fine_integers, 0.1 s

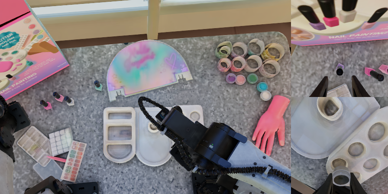R 104 -115 74, 9 7 -99, 65 -76 0, 27. L 236 346 88, 50 22 -84, 38 -92 -2, 38. Camera 56 -4 815, 25 -2 -97, -9 -100 0
10408,-11533,7433,-29081,-10684,-1633,2676,23634,34571,8769,-28399,-5566,-8454,3806

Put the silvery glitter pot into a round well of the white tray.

10829,-11281,7402,-28923,-10466,-2328,2082,23998,34678,8452,-28502,-5399,-8762,3775
